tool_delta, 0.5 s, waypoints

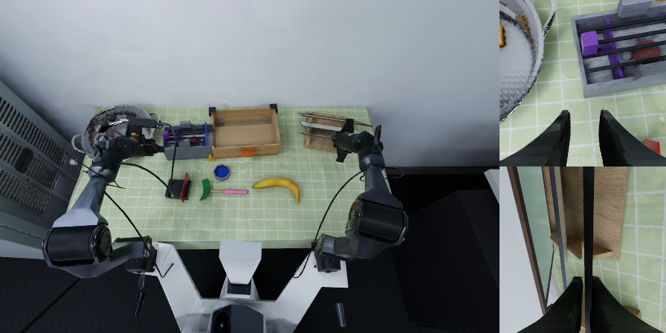R 321 768 510, -6 79 62, -15 60 -78, 4. L -319 755 468, 7 83 56, 99 0 -12, 20. Camera 938, 2 89 46, 100 -2 0

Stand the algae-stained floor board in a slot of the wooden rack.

R510497534502501498496 L499500500500499499499
